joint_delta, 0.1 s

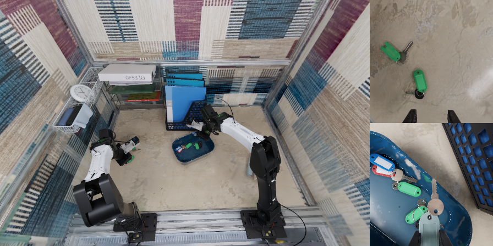R joints 30 120 104 -48 -12 -35, 423 -24 120, 26 39 -89, 91 -40 9, 20. L joints 21 84 61 -52 15 68, 298 371 112, 32 -16 -93, -73 -67 -14, 34. Camera -96 68 892, 62 -1 -78, -3 -100 -1

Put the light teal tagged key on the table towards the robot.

R500484497513501499480 L500500500500499500500
